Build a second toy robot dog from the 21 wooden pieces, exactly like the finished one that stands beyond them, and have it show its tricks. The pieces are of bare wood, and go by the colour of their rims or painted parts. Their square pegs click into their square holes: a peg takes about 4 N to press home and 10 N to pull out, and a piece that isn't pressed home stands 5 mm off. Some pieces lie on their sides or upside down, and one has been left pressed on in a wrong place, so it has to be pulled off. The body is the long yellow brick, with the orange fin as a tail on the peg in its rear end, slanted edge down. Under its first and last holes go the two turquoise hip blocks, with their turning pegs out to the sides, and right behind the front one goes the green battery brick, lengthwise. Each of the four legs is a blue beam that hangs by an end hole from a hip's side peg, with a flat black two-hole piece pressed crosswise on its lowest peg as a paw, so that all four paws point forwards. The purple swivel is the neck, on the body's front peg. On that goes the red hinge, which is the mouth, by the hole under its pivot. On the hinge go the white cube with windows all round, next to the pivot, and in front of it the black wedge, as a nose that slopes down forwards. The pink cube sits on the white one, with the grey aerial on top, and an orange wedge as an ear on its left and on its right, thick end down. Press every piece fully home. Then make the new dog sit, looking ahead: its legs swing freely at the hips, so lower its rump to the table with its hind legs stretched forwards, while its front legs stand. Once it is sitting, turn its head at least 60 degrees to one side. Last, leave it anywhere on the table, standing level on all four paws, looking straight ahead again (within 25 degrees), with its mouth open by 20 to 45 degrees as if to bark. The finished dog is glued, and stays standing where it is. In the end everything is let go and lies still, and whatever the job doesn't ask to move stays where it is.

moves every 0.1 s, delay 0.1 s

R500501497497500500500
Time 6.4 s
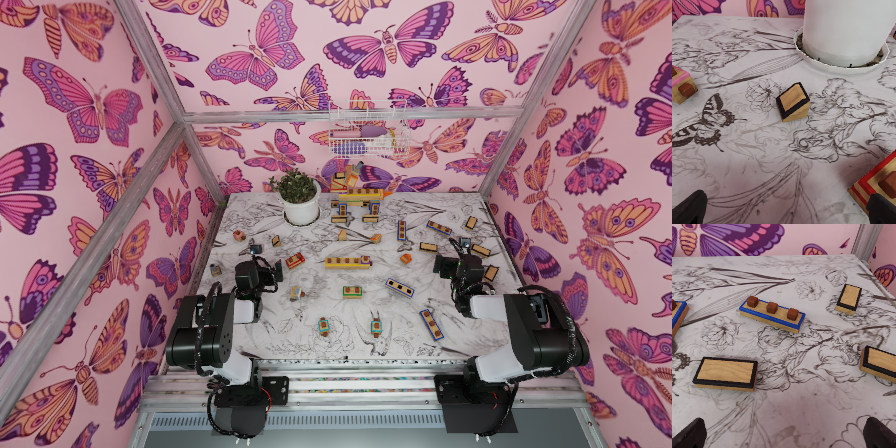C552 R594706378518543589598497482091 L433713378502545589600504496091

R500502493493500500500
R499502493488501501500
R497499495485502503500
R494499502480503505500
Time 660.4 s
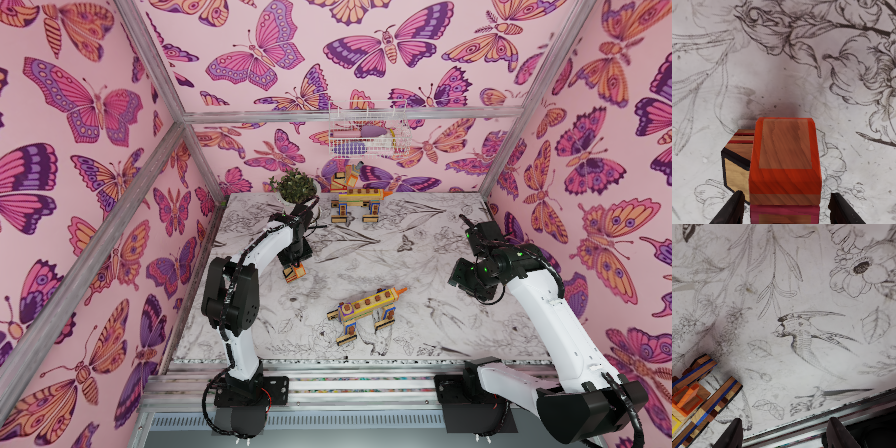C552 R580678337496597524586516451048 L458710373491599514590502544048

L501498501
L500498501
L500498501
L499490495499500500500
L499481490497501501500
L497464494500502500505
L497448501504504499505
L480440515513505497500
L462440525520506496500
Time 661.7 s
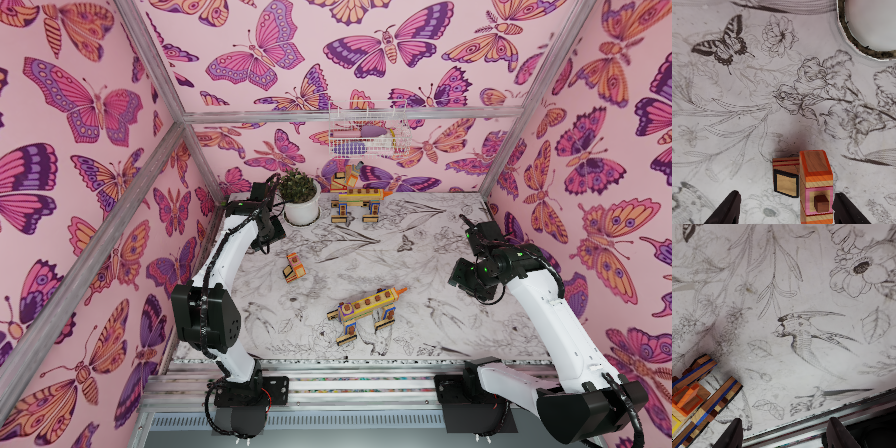C552 R580678337496597524586516451048 L438684380494593537591490540053

L429505515510507509500
L429511512508507510500
L433521506505507509500
L435527503503506509500
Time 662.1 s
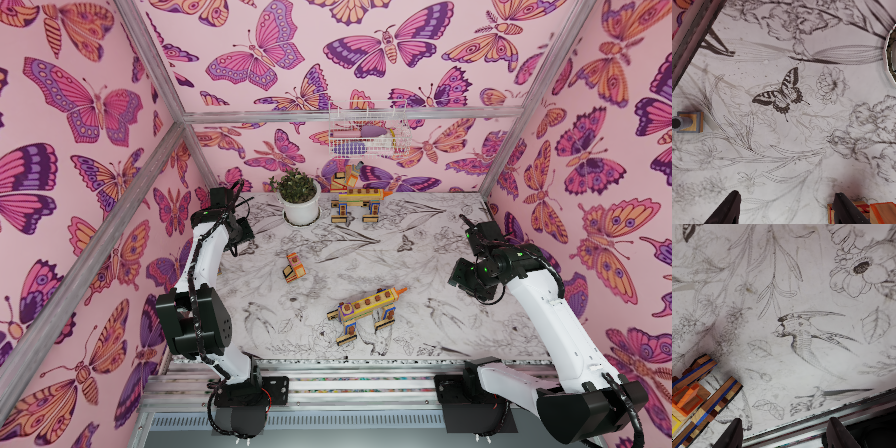C552 R580678337496597524586516451048 L413687381487590542592494540053

L441537498499506507500
L444547495496505505500
L454552493494504503500
L461552491494503501500
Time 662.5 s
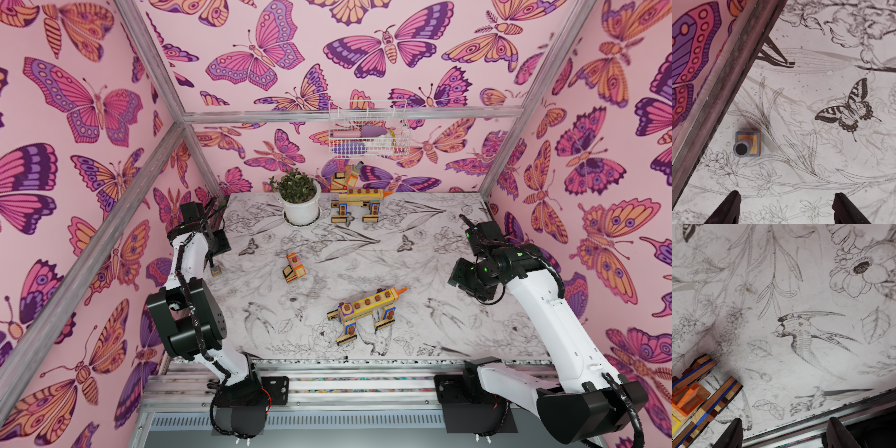C552 R580678337496597524586516451048 L393698377482590539592501539053

L475541496496502500500
L483533500
L492525503500502500500
L497522503500501499500
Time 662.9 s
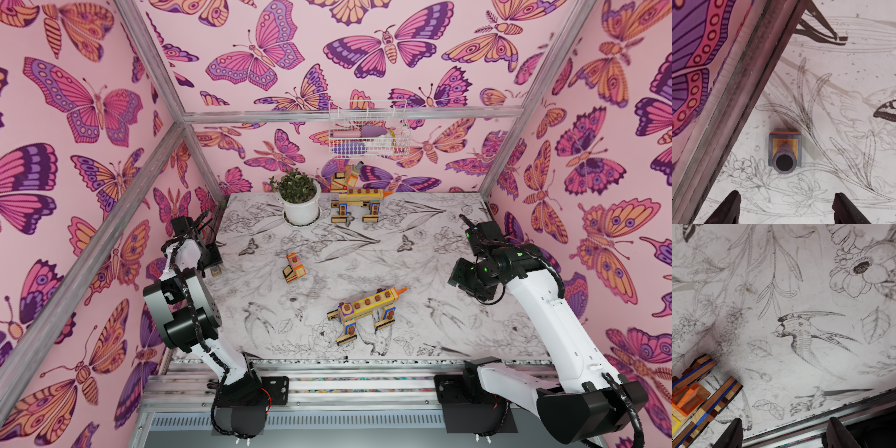C552 R580678337496597524586516451048 L385711373482593533592504539053

L498515504
L498512504
L499510503
L499509503
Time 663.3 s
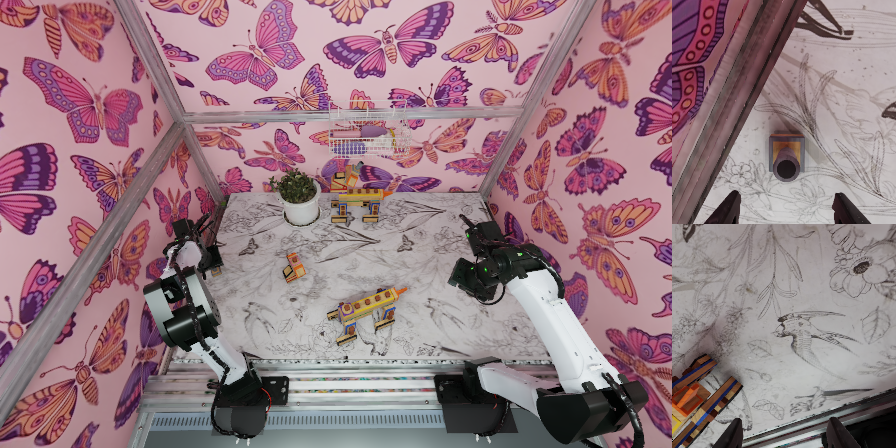C552 R580678337496597524586516451048 L385713373482593533592504538053

L499510502
L499509502
L499509502
L499505501
